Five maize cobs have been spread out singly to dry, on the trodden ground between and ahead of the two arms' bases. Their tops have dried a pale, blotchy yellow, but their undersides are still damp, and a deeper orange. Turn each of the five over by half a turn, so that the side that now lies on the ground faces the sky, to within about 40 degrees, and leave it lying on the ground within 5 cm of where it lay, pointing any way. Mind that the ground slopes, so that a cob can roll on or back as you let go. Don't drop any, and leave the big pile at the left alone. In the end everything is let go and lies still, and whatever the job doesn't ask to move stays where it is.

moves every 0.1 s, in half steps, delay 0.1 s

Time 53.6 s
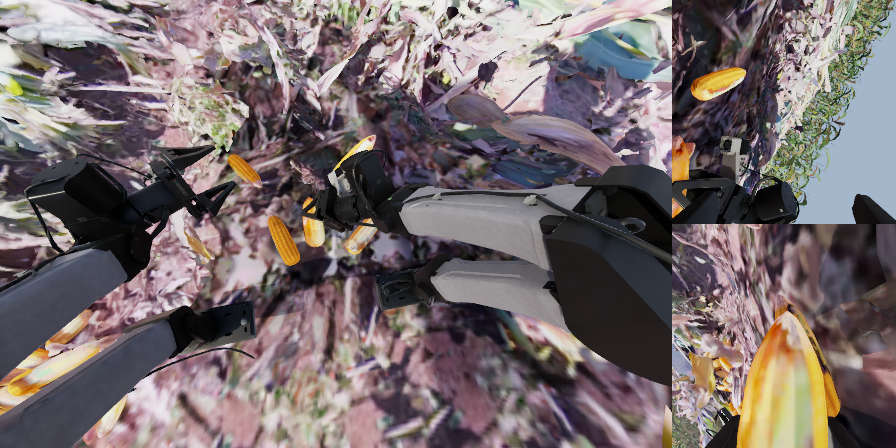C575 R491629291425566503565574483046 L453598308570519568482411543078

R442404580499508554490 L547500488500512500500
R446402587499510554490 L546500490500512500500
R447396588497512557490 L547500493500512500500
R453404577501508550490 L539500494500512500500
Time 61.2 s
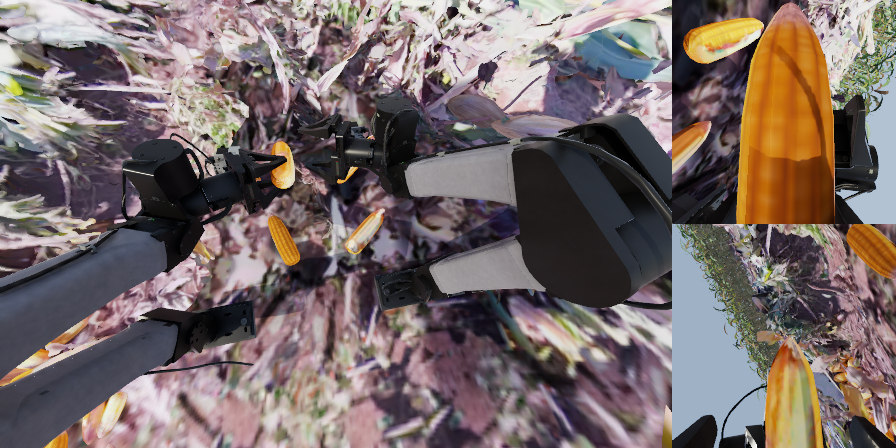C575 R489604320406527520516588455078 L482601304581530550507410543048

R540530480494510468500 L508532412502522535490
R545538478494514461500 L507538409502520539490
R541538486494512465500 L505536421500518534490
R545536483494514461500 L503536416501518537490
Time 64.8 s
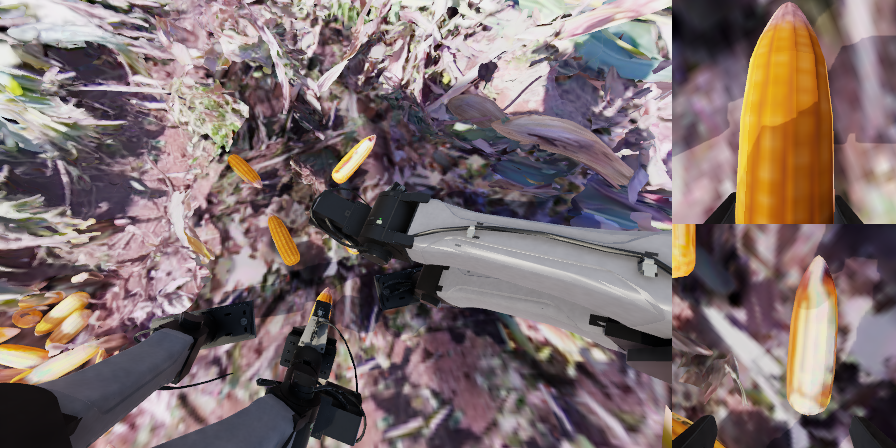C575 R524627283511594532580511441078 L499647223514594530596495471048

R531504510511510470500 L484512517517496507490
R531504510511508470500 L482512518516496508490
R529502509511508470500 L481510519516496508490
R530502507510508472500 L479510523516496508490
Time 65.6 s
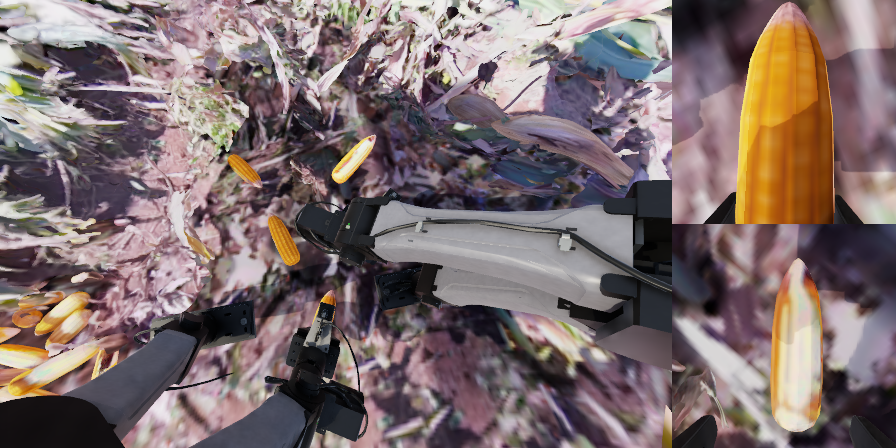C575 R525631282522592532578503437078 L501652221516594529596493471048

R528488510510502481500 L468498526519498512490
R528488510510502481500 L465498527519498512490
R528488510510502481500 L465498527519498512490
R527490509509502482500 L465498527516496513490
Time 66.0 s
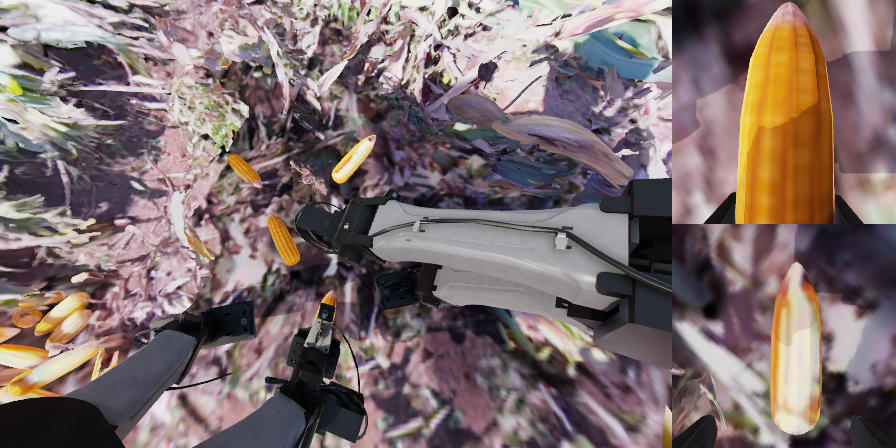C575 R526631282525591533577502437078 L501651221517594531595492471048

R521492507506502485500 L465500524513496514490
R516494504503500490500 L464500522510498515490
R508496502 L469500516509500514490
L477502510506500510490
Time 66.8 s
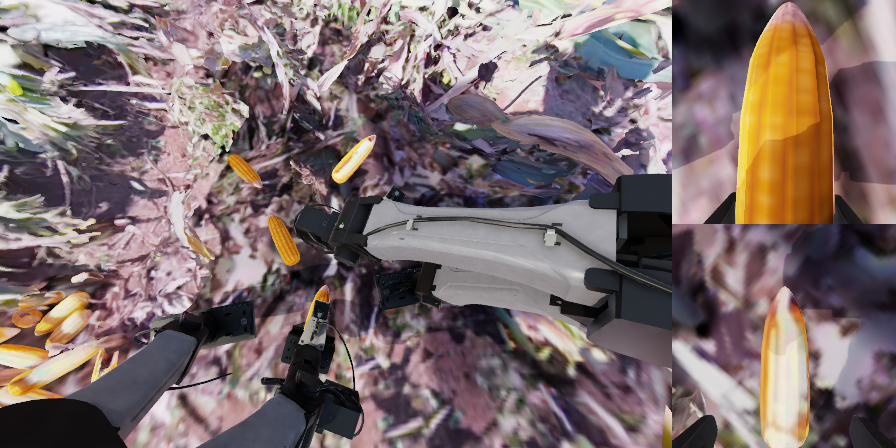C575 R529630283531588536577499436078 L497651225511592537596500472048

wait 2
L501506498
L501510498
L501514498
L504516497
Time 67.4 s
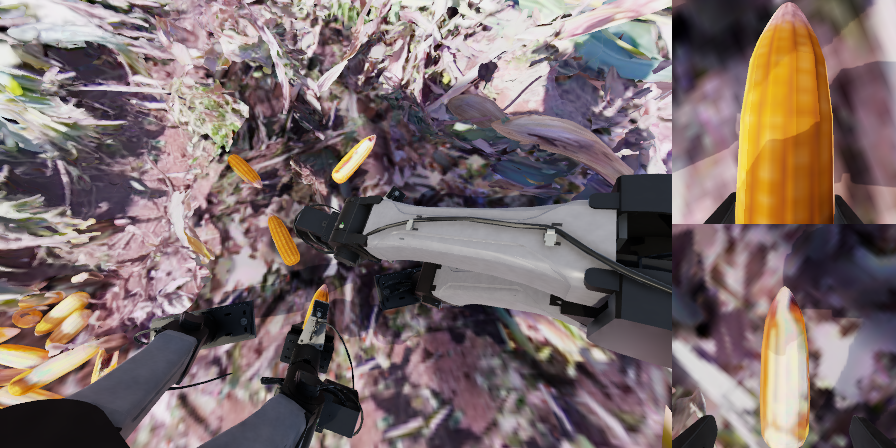C575 R529630283531588536577499436078 L496652225509592538596502472048

L509516496
L515516492497500494490
L518518491496500491490
L518518491496500491490
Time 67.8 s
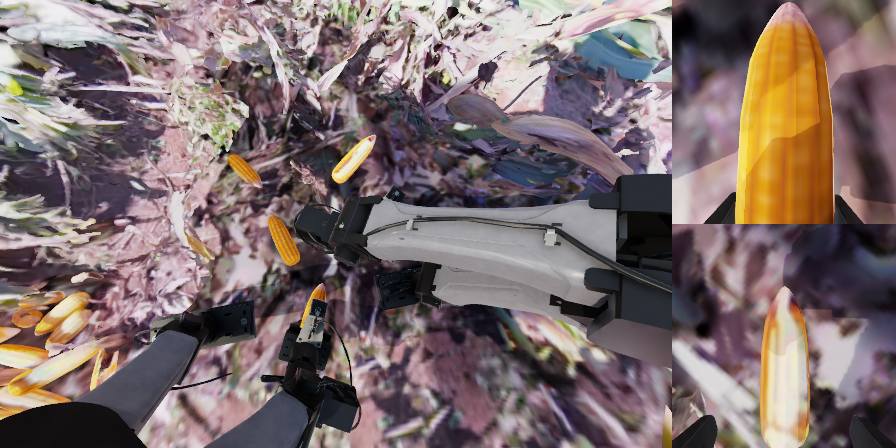C575 R529630283531588536577499436078 L494654226507592538596504472048

L518518491496500491490
L518518491496500491490
L500500500500500500490
hold
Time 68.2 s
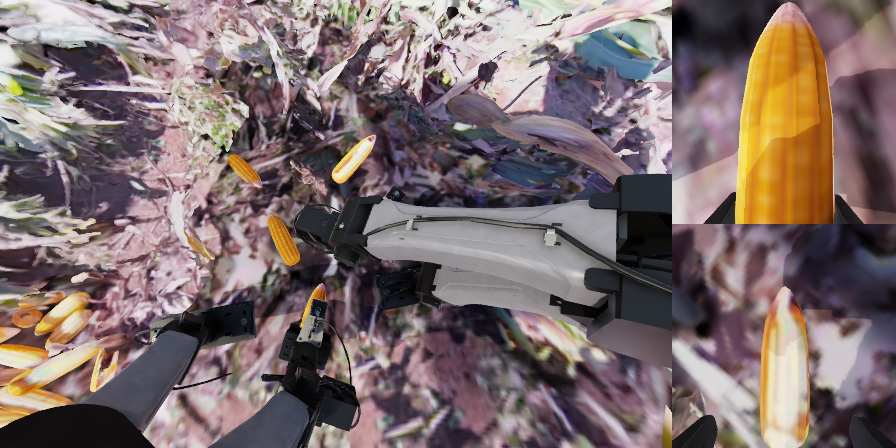C575 R529630283531588536577499437078 L494655226507592539596504472048

hold
hold
R504528509 L500500500500500500527
R513556518 L500502500500500500527
R518570521501502503500 L500502500500500500519
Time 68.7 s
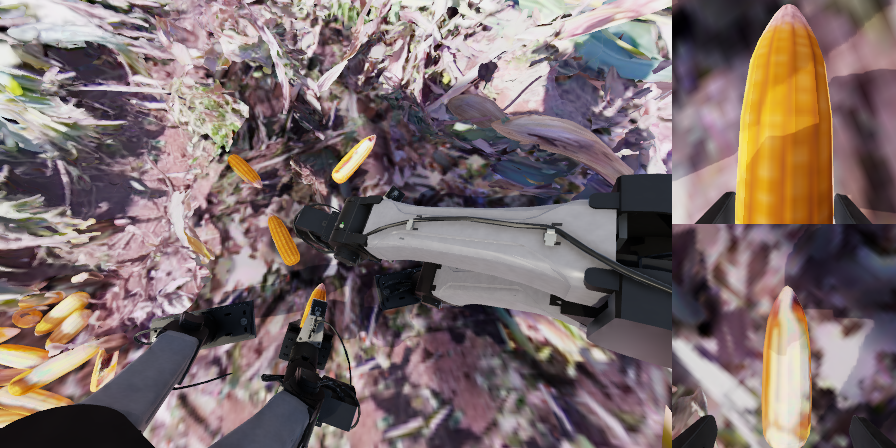C575 R528630284530588536577500437078 L494655226507592539596504472064

R525582522
R516584526
R510576528 L499496497
R508566527504496505500 L499490497
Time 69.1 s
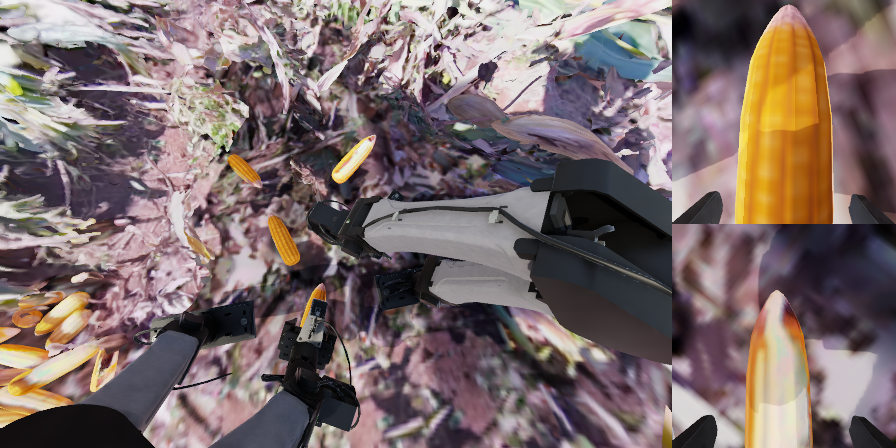C575 R533643287532589533576497435078 L494655226507592539596504472074

R501546523506496505500 L500482496
R501534519505496503500 L503472495
R503524511504498500494 L506462492
R508516506503498499494 L514450487497500494500
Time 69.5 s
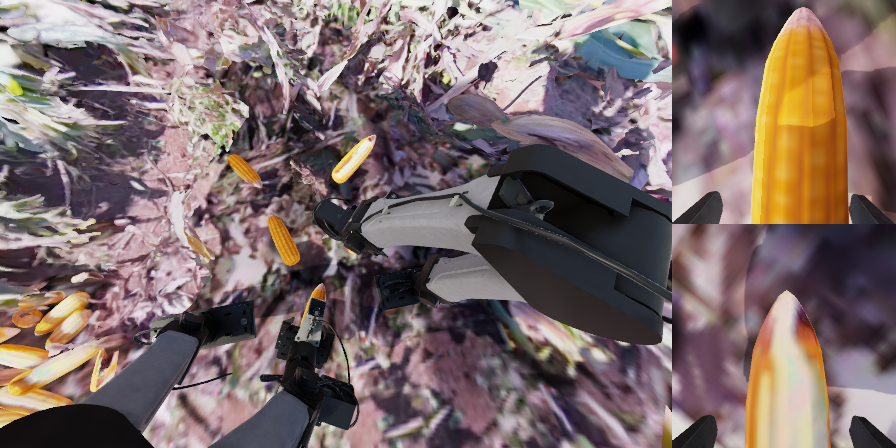C575 R532648290529589535577500436076 L492654227504591540596508472074

R512512502504500497490 L518442482495500493500
R516512499502500496493 L516438482497500494500
R517510498502502496488 L514434482497500494500
R517510498503502495491 L509430482
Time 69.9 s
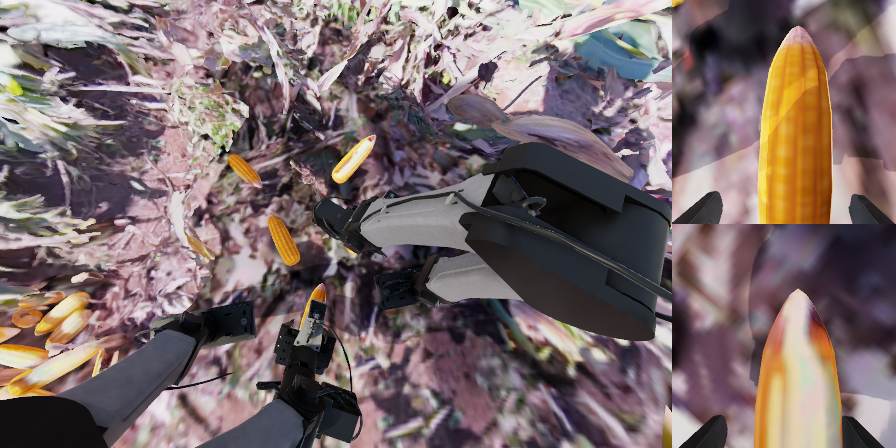C575 R532649290527589536577501437062 L493647225506592540596506472074

R514508498501502494473 L508426481
R510504503502502496478 L507426483
R504500505503502499488 L505446487
R504488505503502499489 L503464490
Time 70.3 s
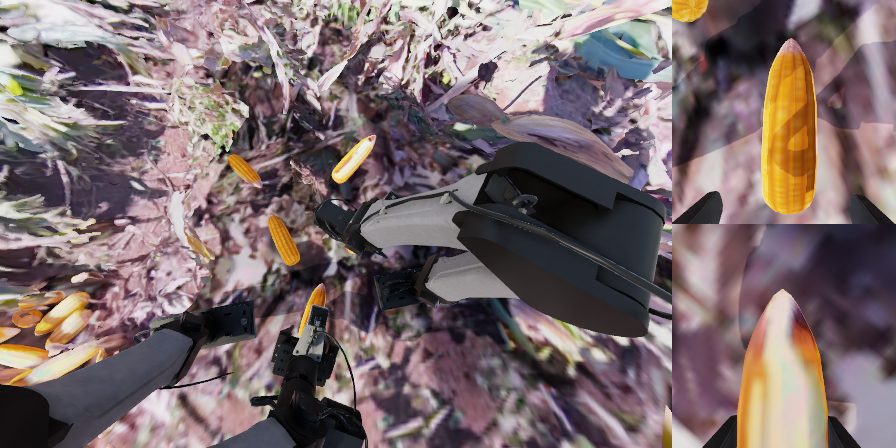C575 R533650289529589535577500437047 L494638224507592540596505472074

R504476505503500499489 L502478492
R504476505 L507480490
R504468502 L513482489496500495500
R506466501 L514482487497500494500
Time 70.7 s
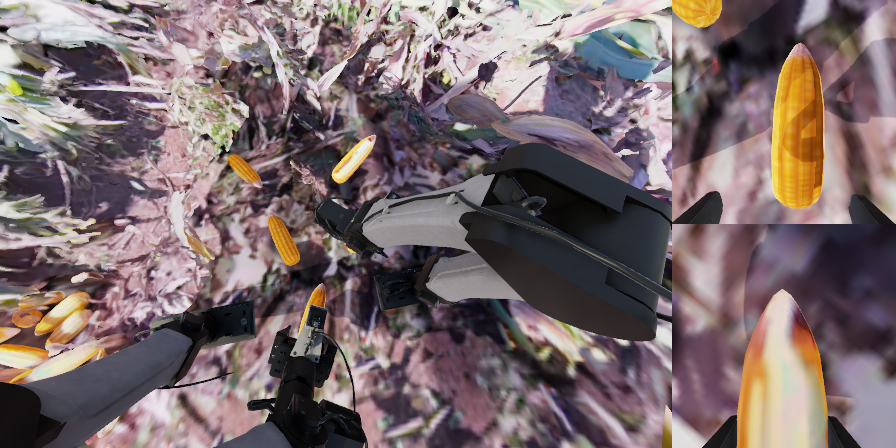C575 R533649290528589535577501436047 L493637224505591541596508472074

R507464499 L514484487495500493500
R504464500 L508490493496500495500
R504464502 L504496497
R500462504
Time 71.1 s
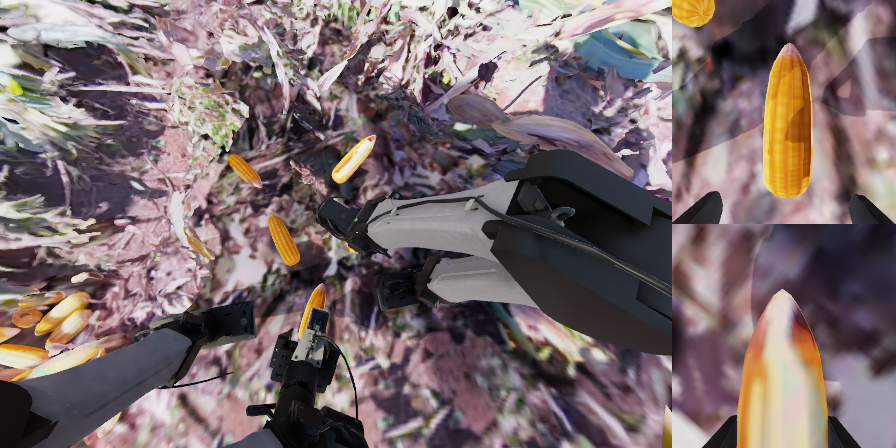C575 R534646289529589535577500436047 L495635223508592539596504472074

R496460507
R494464508
R495470506
R497476505
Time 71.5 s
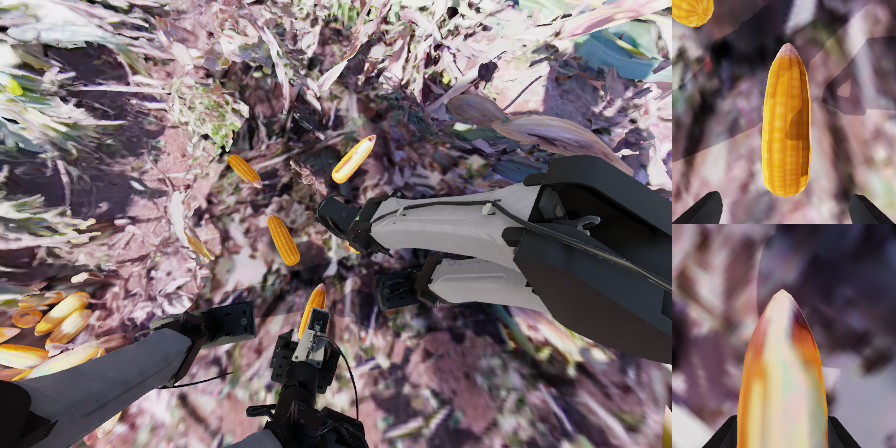C575 R534644289529589535577500436047 L495635223508592539596504472074

R496478507
R494478508
R494478508
R495480506
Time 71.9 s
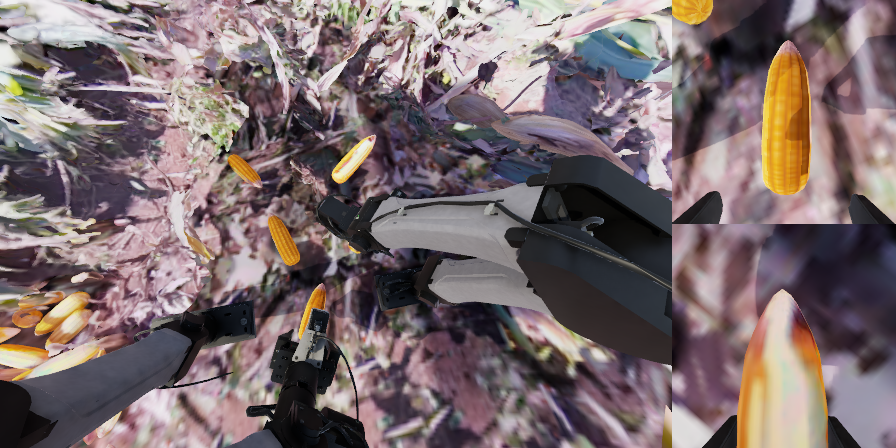C575 R534643289529589535577500436047 L495635222507592539596504472074

R498486504
R502494501
hold
hold
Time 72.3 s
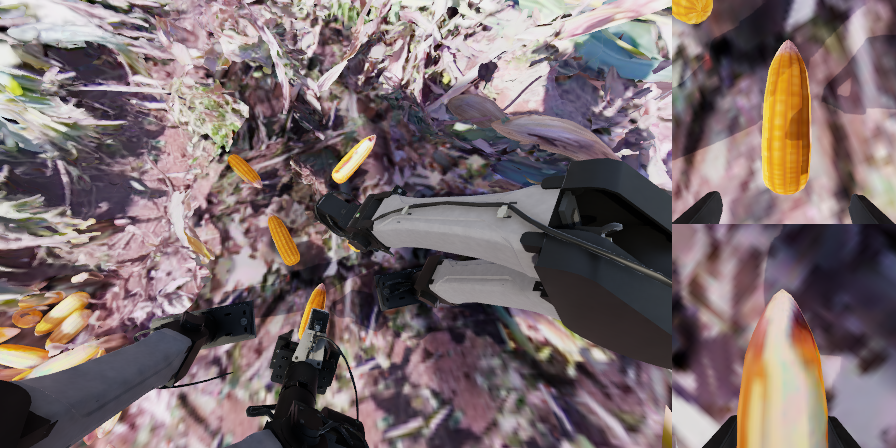C575 R534641290530589535577500436047 L495635222507592539596504472074

hold
hold
R493482505500498513490 L493482521496494487500
R487462507499496527490 L488464544494486472500
R476450512500492538490 L478454563489482460500
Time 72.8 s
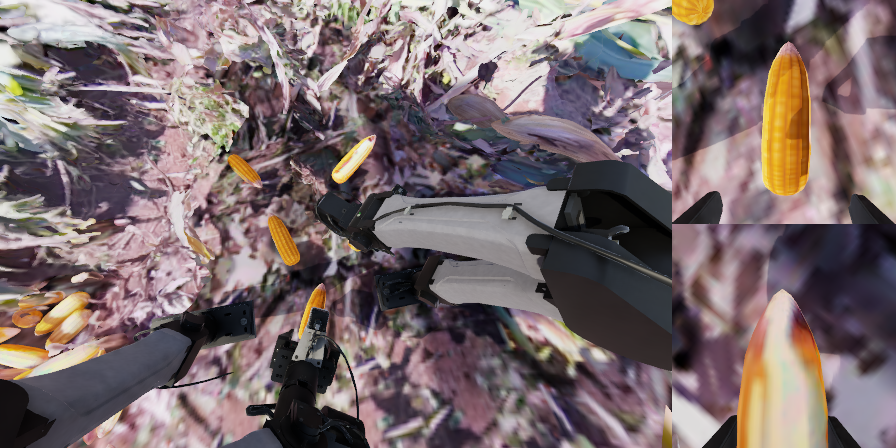C575 R534639291527589537577503437047 L494634224509592538597502474074

R469456507494490542490 L475454570490482454500
R463474506489486539490 L478464572492484455500
R453482507486484540490 L481468571493484453500
R439482513488482545490 L483470570493486453500
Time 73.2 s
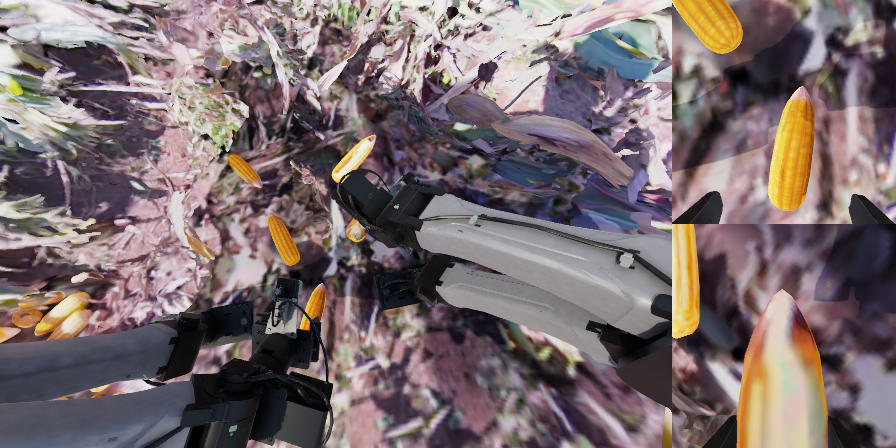C575 R531630295508592539576519438047 L488624238526590534597476490074

R424474521493482553490 L485472567493488453500
R411468532496482559490 L489472564491490452500
R399462542501482564490 L493474562490494454500
R394460548503482567490 L498474555492498455500
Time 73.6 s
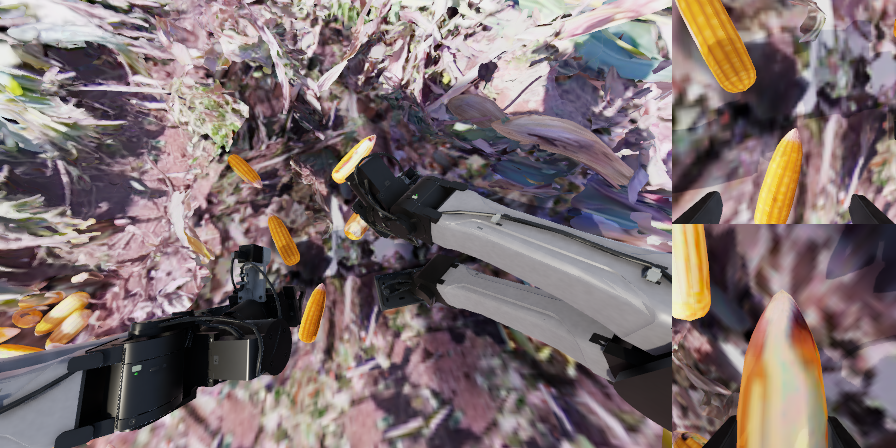C575 R528629295495594533575525439047 L483619250539585536590456506074

R390456551507480569490 L505474550494502456500
R388454554508480572490 L512472547495506454500
R385452555508480572490 L515470549498508452500
R384450557508480572490 L520462553501508446500
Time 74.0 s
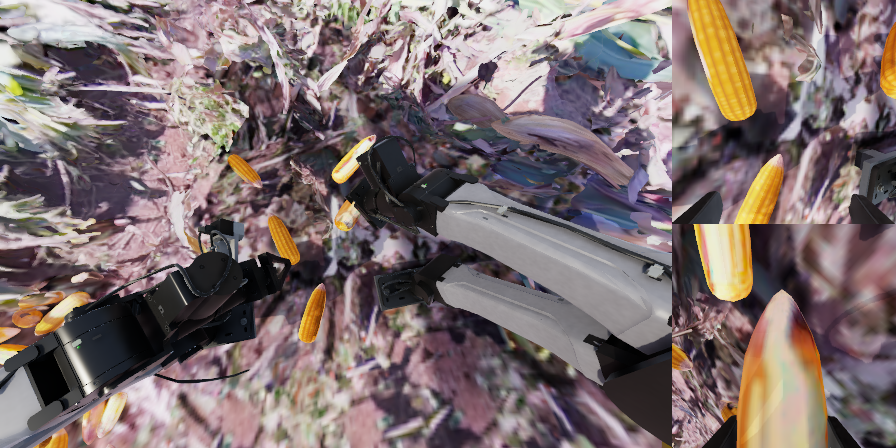C575 R519627301472591531569542441047 L476616262549579537577440524074

R384444557509480573490 L521456559503510443500
R384438561513480574490 L521450567506508442500
R384432561515478575490 L519450571506508440500
R386428562516480576490 L519442576511506440500
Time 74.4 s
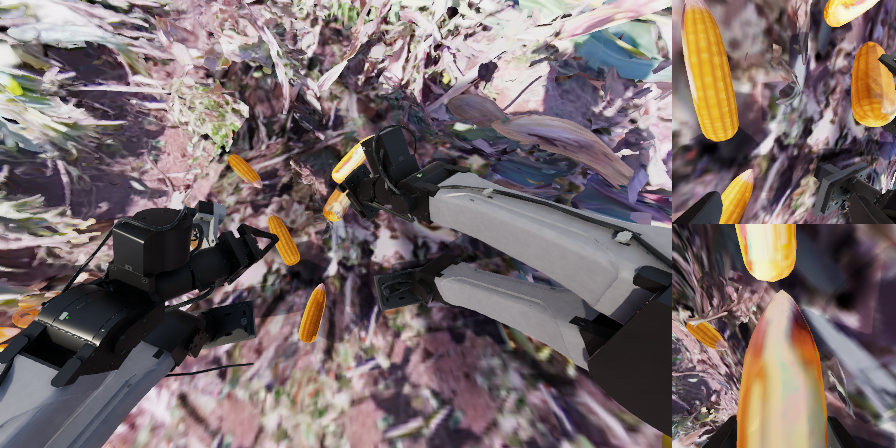C575 R510626306452583528561554441047 L472614272561569538558428538074

R387424560516480576490 L515434583516502439500
R387418560517480579490 L512430590518500440500
R390414560517480579490 L509426595520496440500
R394408560516480581490 L506422600519492442500
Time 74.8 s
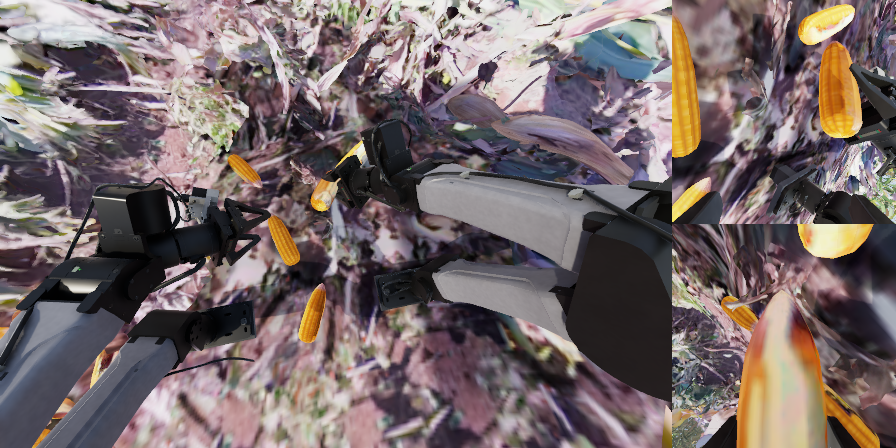C575 R501625311435571526549566443047 L470612283573555540535419547074

R398404557517480579490 L506418600520492445500
R415406546519482567490 L507420581524496458500
R423404539521480563490 L508424572524496463500
R429406533520480560490 L508430563522496466500
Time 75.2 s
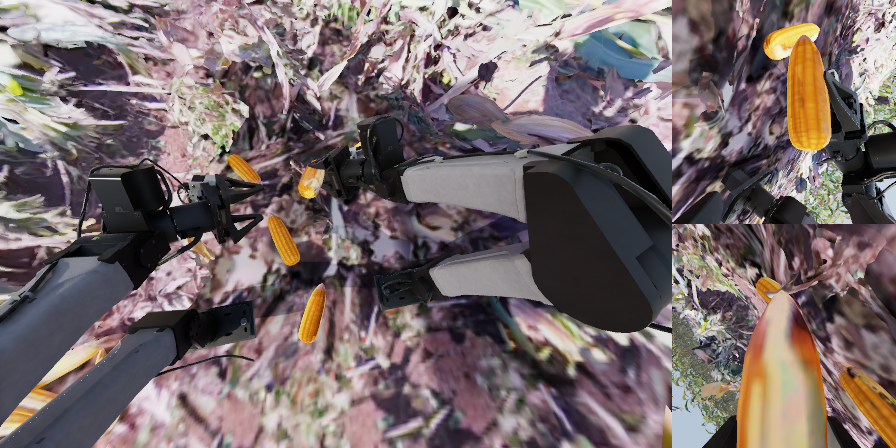C575 R492622317422557525535574443047 L470607294579540546514415551074

R432412530519480558490 L507440560518496469500
R442418524518482552490 L506448548517498475500
R447416520520482549490 L510450541520500479500
R450416517521480547490 L512454533521500482500
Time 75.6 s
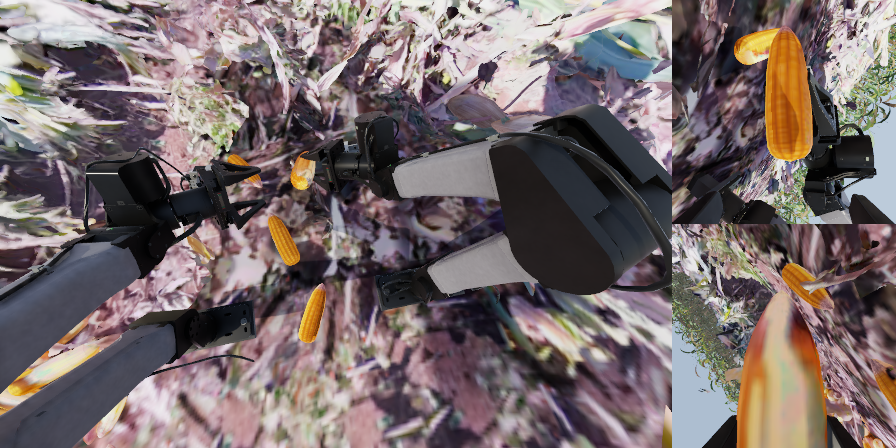C575 R487620321415546525525578443047 L470605301581532550501415552074

R452420513520480544490 L512458529520500483500
R456422511518480543490 L513462523517502484500
R458424507519480542490 L515468519514502487500
R459426505519478542490 L517474516514502487500
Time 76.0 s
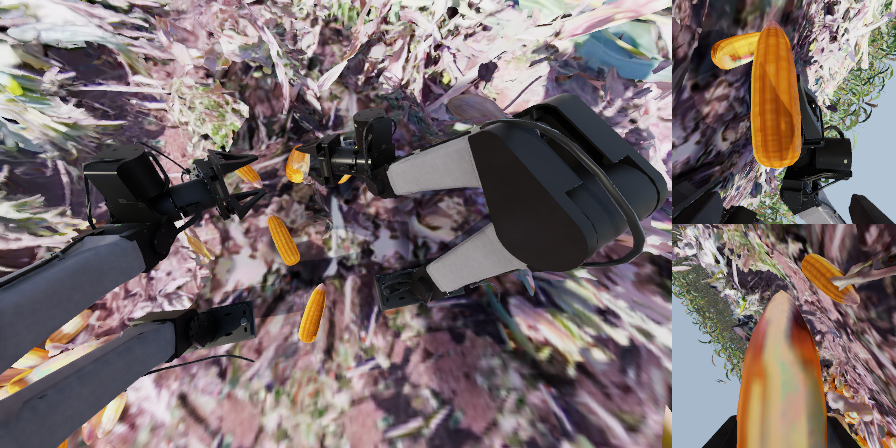C575 R484618323412539526519580444047 L469603306580527553495414551074

R462428503521478538490 L517474511515504490500
R468430497521480533490 L514476507515504492500
R472432492521480529490 L512478502516504495500
R475436491520480526490 L512482499515504497500
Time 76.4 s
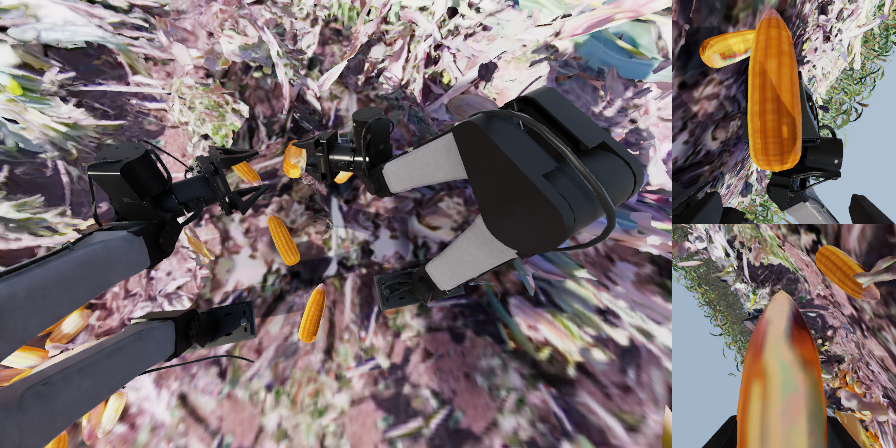C575 R482616325409533526514582444047 L470601308581523554490415551074

R478440491518480525490 L513484498514504498500
R478442491519480524490 L512488495512504499500
R480446492520482522490 L509490496512504499500
R484452492519484519490 L504488500512502499500
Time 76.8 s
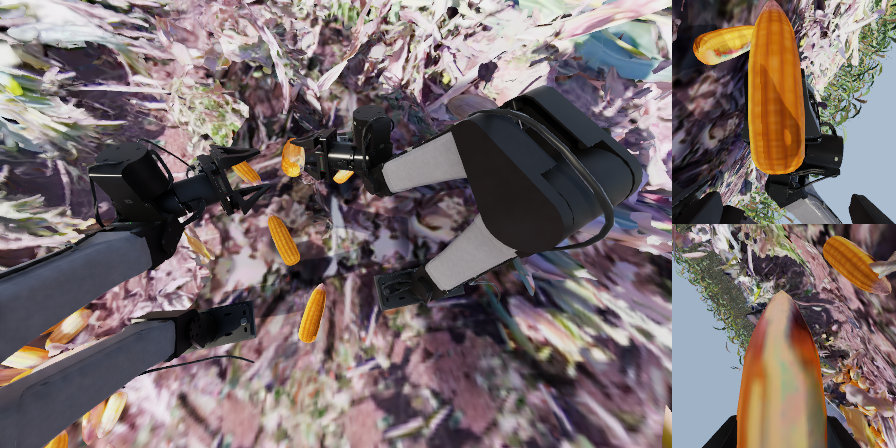C575 R481614325407529523512583445047 L471601307582522553490414550074

R488458494517488516490 L502488501510502498500
R490466497516492513490 L502490501507502499500
R493472501513496509490 L502494501
R496482503511498506490
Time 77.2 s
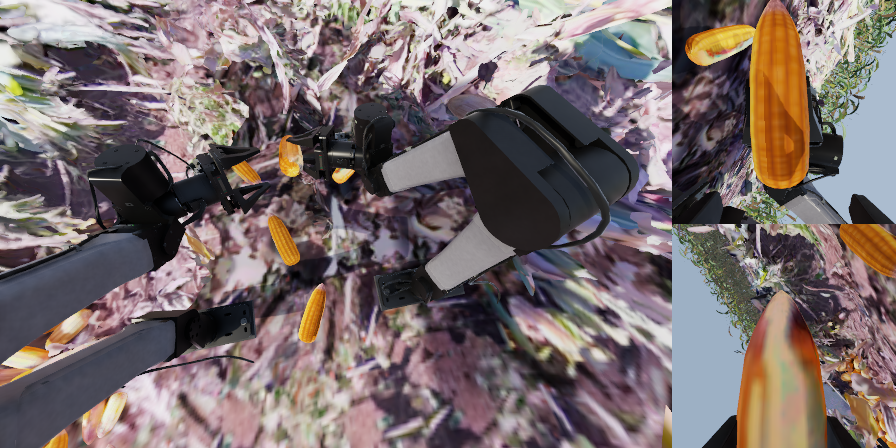C575 R479610324404522519510586450047 L471599308582519554490412546074

R498490504505500503490
R500496504
hold
hold
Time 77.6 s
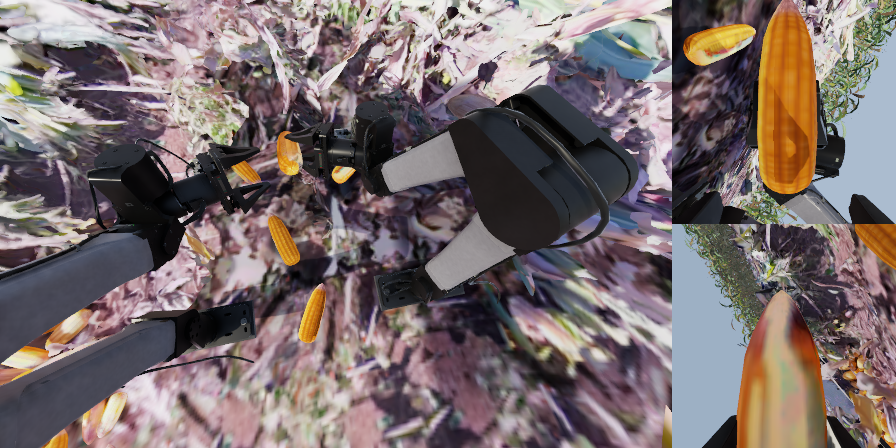C575 R479608324404520519509587452047 L471599308582519554490412546074

R502504501
R502504501
R502504501
R502504501
hold
R502504501
hold
R500504500
hold
R502504501
R502504501 L520506517
L542510536501504498500
L551508549
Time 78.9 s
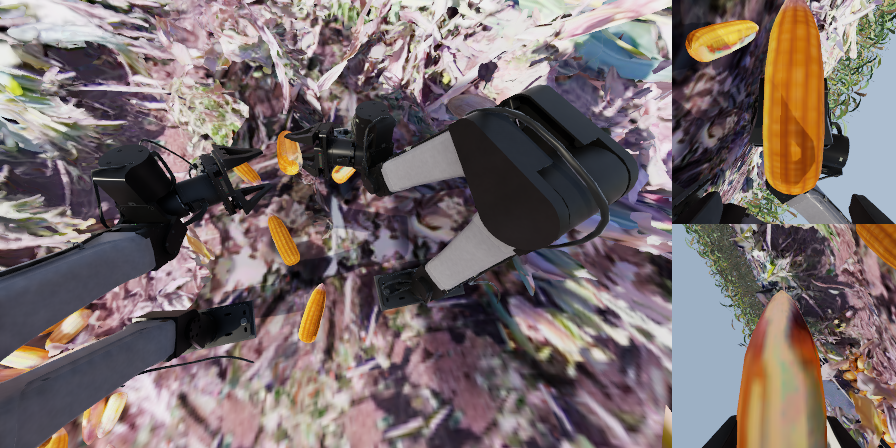C575 R479608324404520519509587452047 L475603307584521550492414550074

L543492561510494498500
L530478559516490499500
L525478551513490500500
R498500495 L517484541511490501500
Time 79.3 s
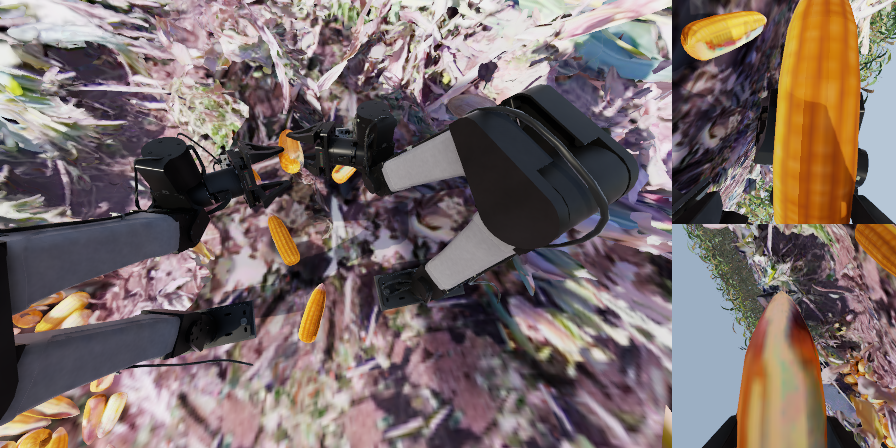C575 R480608325404521521509587452048 L483604313585521548493413549074

R498500495 L507486533507490499500
R498500495 L499486527507490499481
R498500495 L496486525507490499481
R497498496 L496490521504492500490
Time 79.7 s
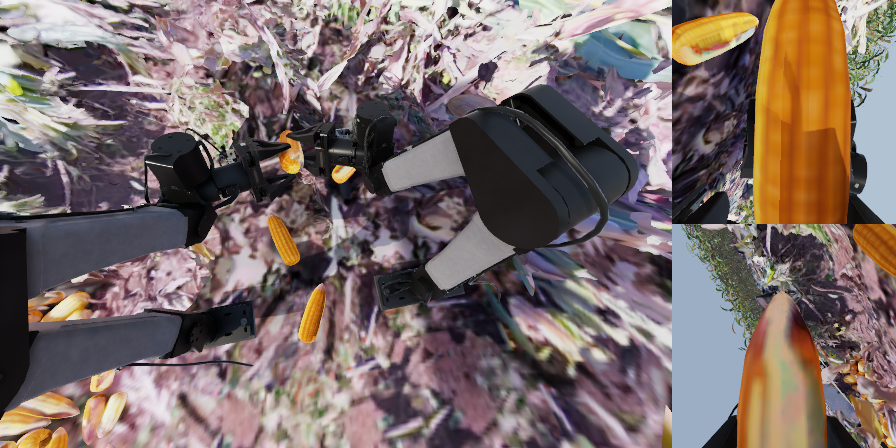C575 R480609325405521521509587451048 L484603315585519550492412547056

R497498496 L497496514500494500500
R497498496 L497496514500494500500
R499498497 L497496514500494500500
L496496512503494499479
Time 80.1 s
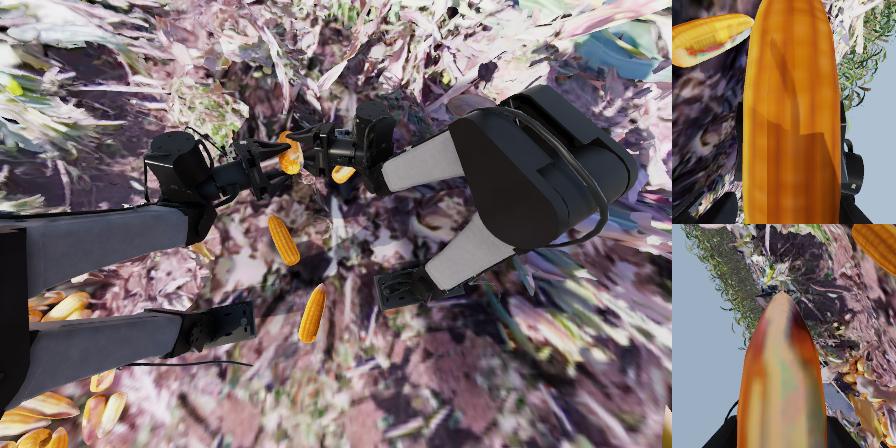C575 R479609325404521520509587451047 L484603316584519550492412547056

L497496510503496499479
L497498505500496500486
L497498505500496500486
L497498505500496500486
R500496500502500501534 L497498505
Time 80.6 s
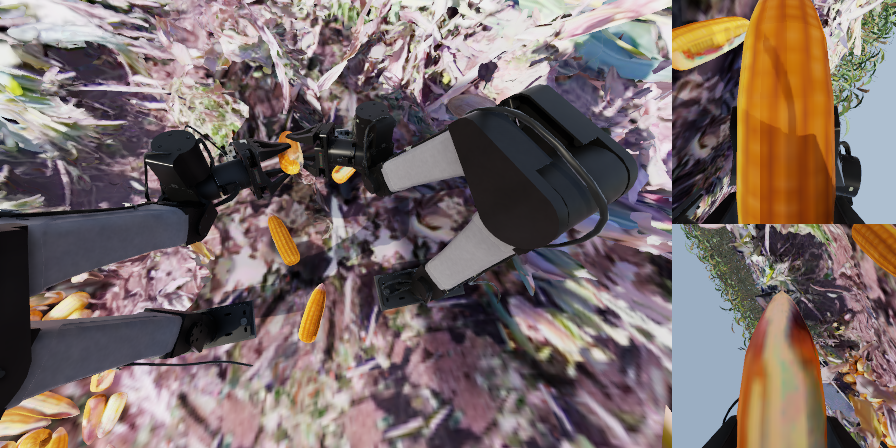C575 R479609325404521520509587451047 L484603316584519551492412547050

R500496500502500501534 L497498505
R501500498500500500522 L499496502
R501506498 L502490496507504499490
R503510499 L505488496507506499490
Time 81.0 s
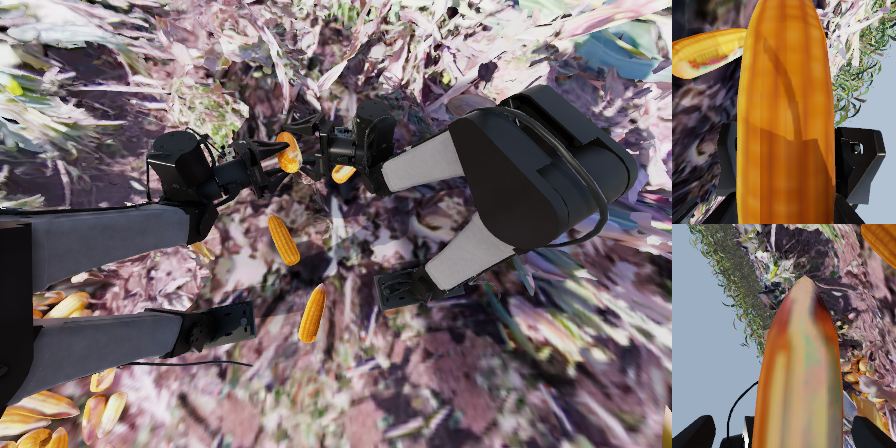C575 R479607325404519520508588454080 L483604318582521554490413549050

R503510499 L505488496507506499490
R515506497 L501488473509506500490
R527502496 L497486453508508502490
R545498496 L509492439515516515490
R559492495 L524492438523524525490
R573486498497510496500 L538504441527530535490
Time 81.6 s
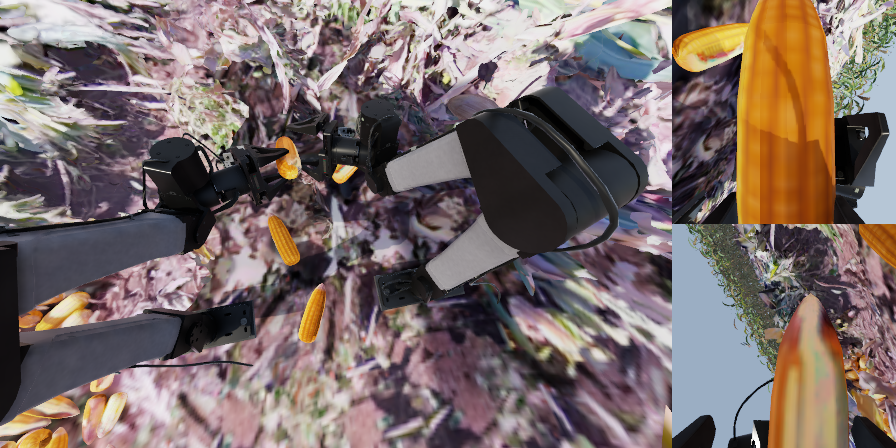C575 R484606325404519521507588453080 L484603313583522552496411544050

R578486493497514496500 L544520442524532540490
R584488494496518495500 L541528447522530543490
R589490499496522495500 L537524459525526543490
R566498499496516495500 L524510476524518533490
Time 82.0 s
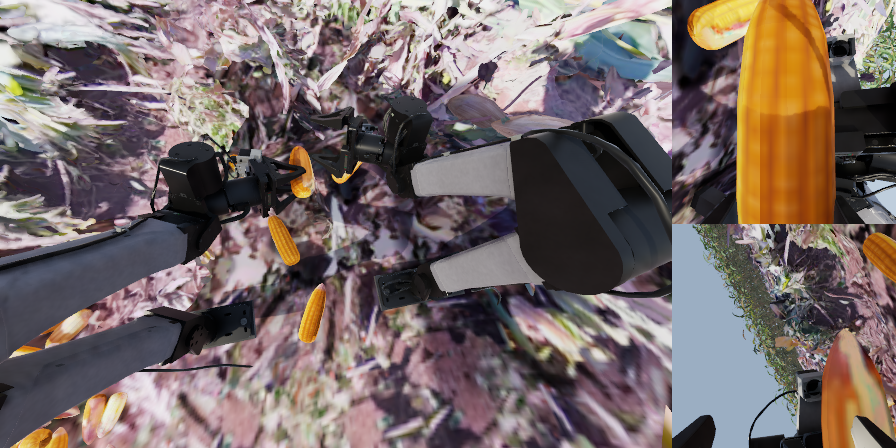C575 R496600327407518531501588453080 L493608303586534539520409535050

R565500496494516495500 L524506483526518532490
R569500498493518496500 L526506484527518535490
R563502497493516496500 L523500487525516529490
R566498499493518496500 L525500486527518530490
